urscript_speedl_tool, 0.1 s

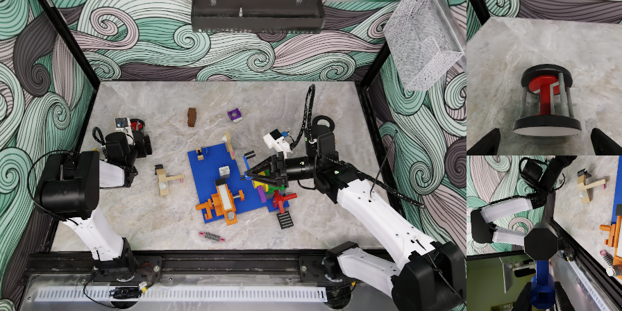R 54 645 295, -97 26 -2, 26 96 8, 22. L -349 839 524, -11 49 86, 99 0 13, 89. Camera 890, 1 88 48, 100 -1 0

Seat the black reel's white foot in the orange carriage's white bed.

speedl(in_tool([0.000, 0.000, 0.000, 0.00, 0.00, 0.00]), a=5) # right
rq_move(255) # right
speedl(in_tool([-0.001, 0.000, 0.026, 0.00, 0.00, 0.00]), a=5) # left
rq_move(10) # left
